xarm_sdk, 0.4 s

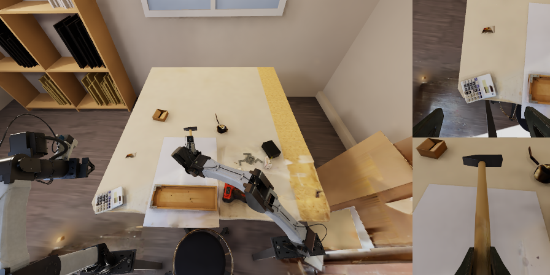R 446 39 109, 81 4 -58, 2 -100 -3, 20. L 280 445 306, 48 1 -88, 0 -100 -1, 92. Camera -53 -19 860, 62 -3 -78, -7 -100 -2
right.set_servo_cartesian([445.7, 38.6, 109.1, -176.9, -54.3, -1.2])
right.set_gripper_position(182)
left.set_servo_cartesian([280.1, 444.6, 305.9, -179.3, -28.6, -0.3])
left.set_gripper_position(850)

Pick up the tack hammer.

right.set_servo_cartesian([448.2, 41.8, 48.9, -180.8, -54.5, -1.4])
right.set_gripper_position(0)
left.set_servo_cartesian([280.1, 444.6, 306.1, -179.3, -28.7, -0.3])
